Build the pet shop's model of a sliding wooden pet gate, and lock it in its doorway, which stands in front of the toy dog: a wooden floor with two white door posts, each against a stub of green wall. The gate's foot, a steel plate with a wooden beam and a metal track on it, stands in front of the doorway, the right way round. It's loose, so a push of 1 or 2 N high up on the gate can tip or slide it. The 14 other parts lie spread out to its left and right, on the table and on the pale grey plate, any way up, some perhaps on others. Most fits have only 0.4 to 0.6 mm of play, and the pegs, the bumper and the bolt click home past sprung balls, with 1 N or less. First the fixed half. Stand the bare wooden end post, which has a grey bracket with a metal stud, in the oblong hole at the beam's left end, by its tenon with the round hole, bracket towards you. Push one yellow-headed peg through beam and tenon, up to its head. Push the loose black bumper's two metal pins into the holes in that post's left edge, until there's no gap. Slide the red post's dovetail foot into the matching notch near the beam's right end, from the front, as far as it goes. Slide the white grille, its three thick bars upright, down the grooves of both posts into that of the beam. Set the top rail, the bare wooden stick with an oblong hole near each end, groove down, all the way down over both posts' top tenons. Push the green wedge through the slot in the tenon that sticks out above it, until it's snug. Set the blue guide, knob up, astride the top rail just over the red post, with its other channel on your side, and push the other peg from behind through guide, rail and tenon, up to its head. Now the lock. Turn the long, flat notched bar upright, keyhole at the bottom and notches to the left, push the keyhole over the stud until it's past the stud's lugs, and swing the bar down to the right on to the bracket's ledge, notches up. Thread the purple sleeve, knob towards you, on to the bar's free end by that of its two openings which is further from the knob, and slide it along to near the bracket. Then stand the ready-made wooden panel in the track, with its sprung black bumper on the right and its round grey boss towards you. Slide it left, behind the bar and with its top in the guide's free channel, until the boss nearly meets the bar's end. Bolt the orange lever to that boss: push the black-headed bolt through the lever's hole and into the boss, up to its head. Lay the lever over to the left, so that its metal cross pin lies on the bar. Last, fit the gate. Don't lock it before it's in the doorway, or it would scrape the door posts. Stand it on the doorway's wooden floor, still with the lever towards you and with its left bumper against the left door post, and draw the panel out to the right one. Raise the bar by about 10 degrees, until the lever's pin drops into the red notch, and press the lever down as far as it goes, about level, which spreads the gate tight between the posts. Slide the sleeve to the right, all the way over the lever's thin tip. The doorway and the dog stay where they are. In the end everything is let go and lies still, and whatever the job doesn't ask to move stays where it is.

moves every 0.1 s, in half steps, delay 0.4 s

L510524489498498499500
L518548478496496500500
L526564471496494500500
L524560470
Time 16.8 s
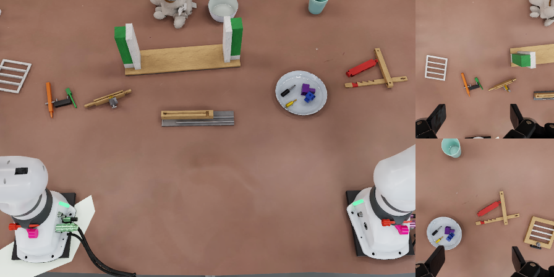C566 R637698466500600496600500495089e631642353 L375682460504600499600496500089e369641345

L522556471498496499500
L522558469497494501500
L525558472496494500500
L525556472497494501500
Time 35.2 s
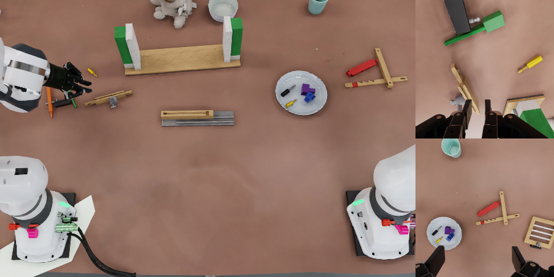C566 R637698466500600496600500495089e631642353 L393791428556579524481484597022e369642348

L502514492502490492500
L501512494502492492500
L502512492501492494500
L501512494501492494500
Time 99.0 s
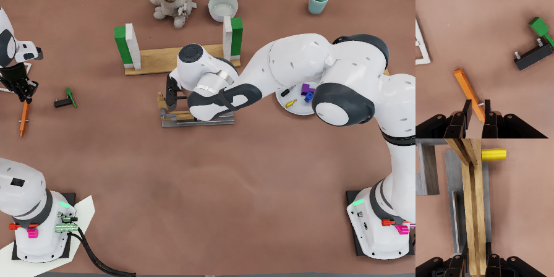C566 R491805410501600499498501600024e575673362 L340790417491596475594500466021e365643349

L528486503500534500500
L528484503501534498500
L515490501500518500500
L517490502500518500500
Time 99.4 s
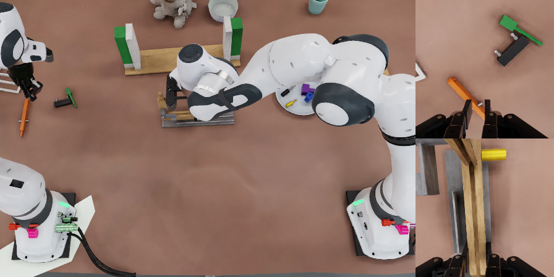C566 R491805410501600499498501600024e575673362 L346787418485596478582500443021e366641345

L521488504500530500500
L525486504502528501500
L516490499500518500500
L509494500500516500500
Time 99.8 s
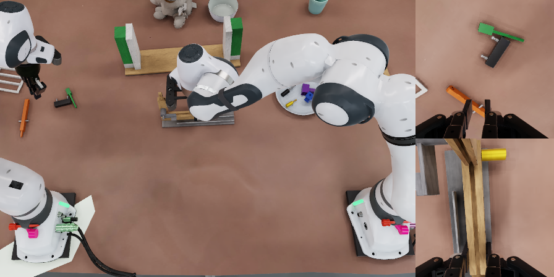C566 R491805410501600499498501600024e575673362 L350784419482597481571499429021e366640341

L513494502501516498500
L513494500501512498500
L505498498
hold
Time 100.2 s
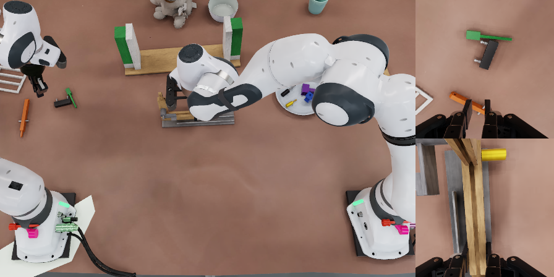C566 R491805410501600499498501600024e575673362 L353782420479596484558499418021e366640339

hold
hold
L521518508497510510513
L540536514493522519513
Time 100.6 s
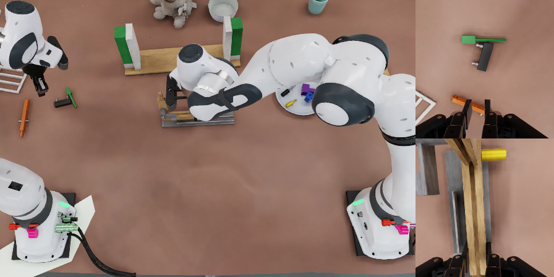C566 R491805410501600499498501600024e575673362 L355781420479597486554499416021e365640338

L552546517491524522511
L538538517493518519500
L521522513495514513500
L511510505498508508500
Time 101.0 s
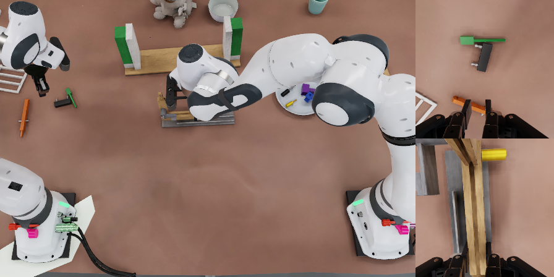C566 R491805410501600499498501600024e575673362 L358784420472595486546500411033e368641342

L513512505497506505500
L511512505496506507500
L515514505496508507500
L515514505498506508500
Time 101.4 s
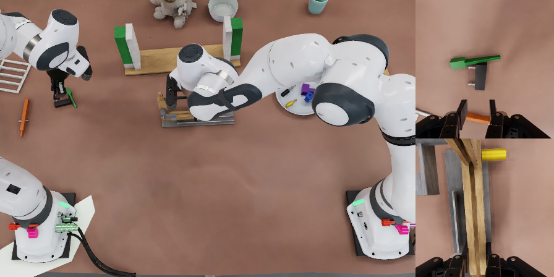C566 R491805410501600499498501600024e575673362 L365790423461591486536501407034e375644351

L509508505499504506500
L506508505497504505500
L512510504497506505500
L512510504497506505500
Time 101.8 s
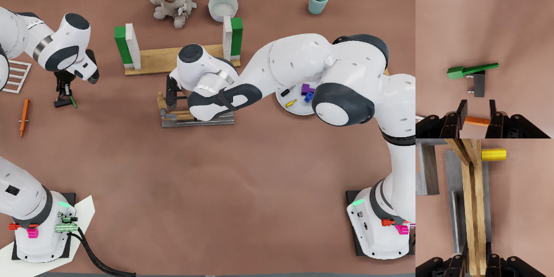C566 R491805410501600499498501600024e575673362 L367793424457589486532500405034e378645354

L505506503
hold
hold
hold
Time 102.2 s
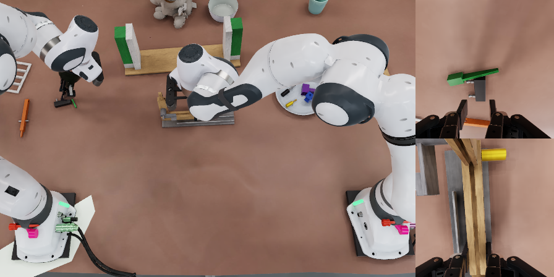C566 R491805410501600499498501600024e575673362 L369795424453587486528500404034e380647357

hold
hold
L493516496
L485530495
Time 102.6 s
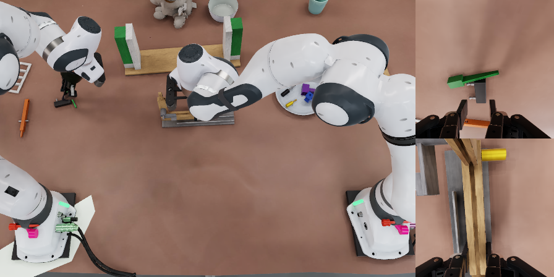C566 R491805410501600499498501600024e575673362 L369795425452587486528500404034e381648358

L481536493
L486528497
L492518498
L492516498
L492516498
L492514498
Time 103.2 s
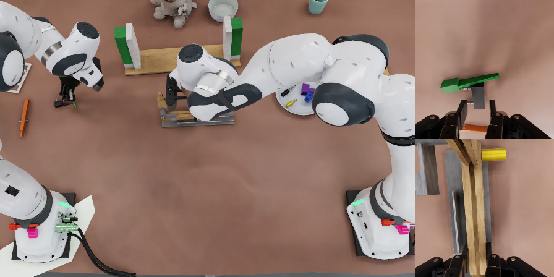C566 R491805410501600499498501600024e575673362 L366800423452587486528499404034e382649361

L494514499
L494512499
L496510500
L497506501
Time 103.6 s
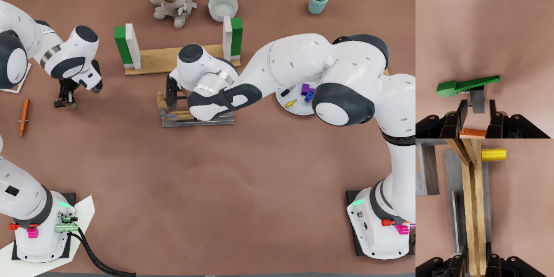C566 R491805410501600499498501600024e575673362 L365803423452587486528500404034e383650362

hold
hold
hold
hold
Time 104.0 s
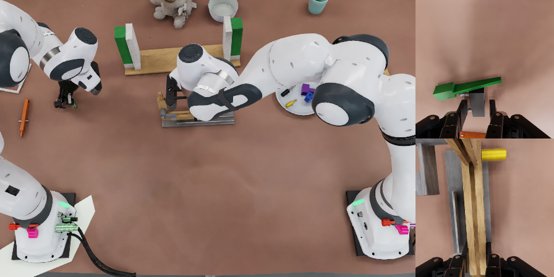C566 R491805410501600499498501600024e575673362 L364805423452587486528500404034e383651364

L500500500501500498465
L500500500501500498465
L498500499500500500468
L500498500500500500478
L501498498500500500480
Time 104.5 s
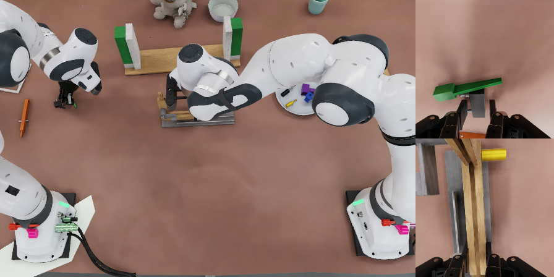C566 R491805410501600499498501600024e575673362 L364805423452587486528500404032e383651364

L500498500500500500480
L501500498500500500480
hold
hold
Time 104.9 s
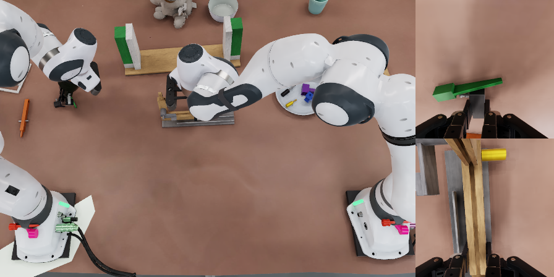C566 R491805410501600499498501600024e575673362 L364805423452587486528500404020e382650363

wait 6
L500486500
L501474498
L506454501499504493490
L512446504496508485490
L515456505493512474490
L517470506491514469490
L522486509492516467490
L526486511491516469490
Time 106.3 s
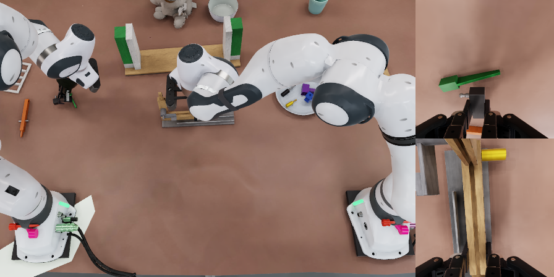C566 R491805410501600499498501600024e575673362 L366797424456589488525499403020e379647358

L526488511491516469490
L525490513492516467490
L523492512492516467490
L525492513492516467490
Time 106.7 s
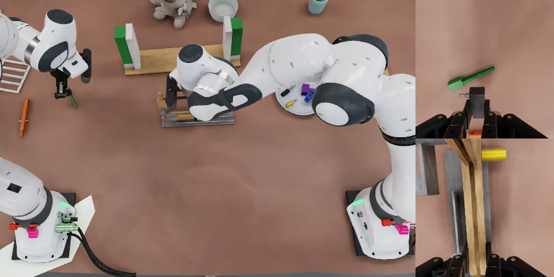C566 R491805410501600499498501600024e575673362 L369792425475596486512489401020e374644352

L525494513492516467490
L524496514492516467490
L523498512492516467490
L525498513491516469490
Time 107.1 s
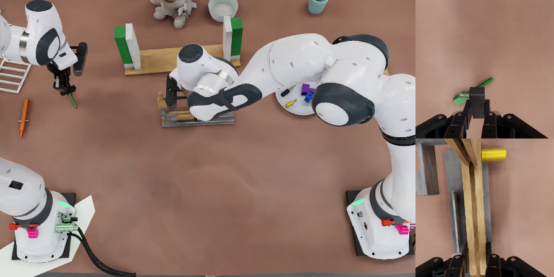C566 R491805410501600499498501600024e575673362 L374790428496598482497482402020e372644352

L524498514491516469490
L525500517492516467490
L525500517492514467490
L524500514492516467490
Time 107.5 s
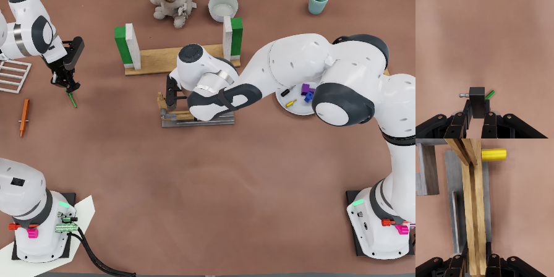C566 R491805410501600499498501600024e575673362 L379789429516596476481480404020e371646356

L524502514492516467490
L523504516492516467490
L521504515492516467490
L523504516492516467490
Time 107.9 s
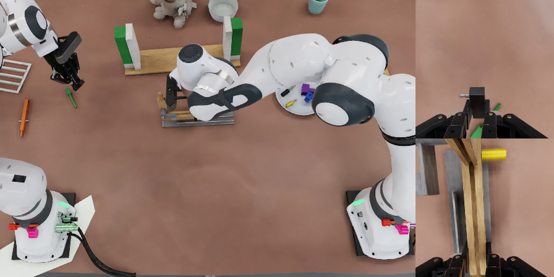C566 R491805410501600499498501600024e575673362 L384789432534588468465480408020e370650364

L523506516492516467490
L521508515491516469490
L521512515493514470490
L519512516493512474490e464552545
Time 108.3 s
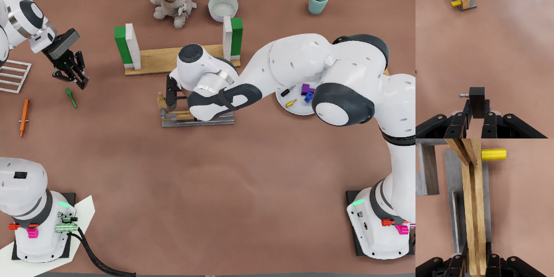C566 R491805410501600499498501600024e575673362 L389790434549577459451485414020e368657374

L514510512495510479490e463544533
L508508511496508485490
L508506506496508485490
L511510505496508485490
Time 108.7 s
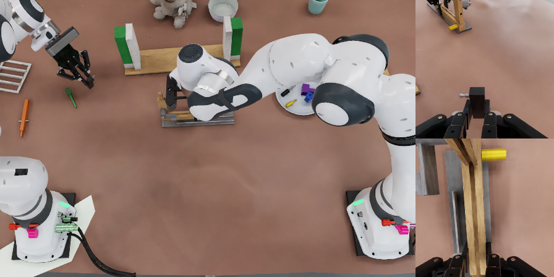C566 R491805410501600499498501600024e575673362 L393792436559563449440492421020e364666383

L509510509496506485490
L506508510497504487490
L505502507499502493490e476518508
L503500504e479508501
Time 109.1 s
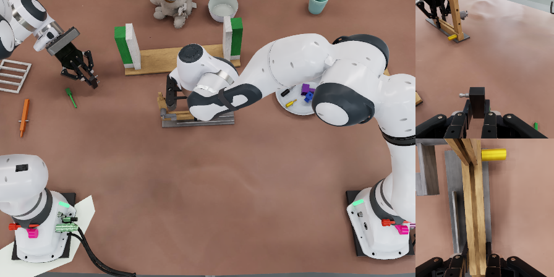C566 R491805410501600499498501600024e575673362 L395794437562555444434497425020e360673389

hold
hold
hold
hold
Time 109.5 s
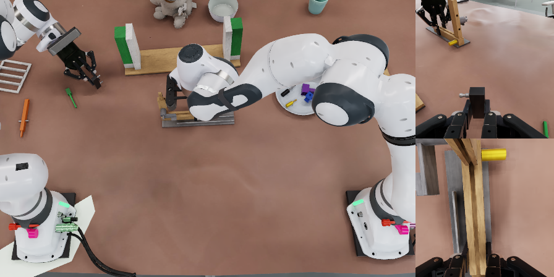C566 R491805410501600499498501600024e575673362 L396795438564551442433500426020e358678391

hold
hold
hold
hold
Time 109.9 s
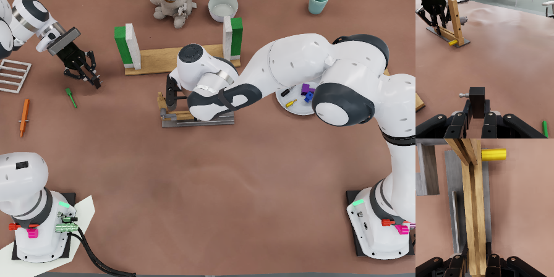C566 R491805410501600499498501600024e575673362 L396795438564551442433500426020e356678391

hold
L500508500
L500516500498500499490
L502520501
L501518503
L501514503499500497490e475518505
L501510503e471514503
L498512504
L498510504
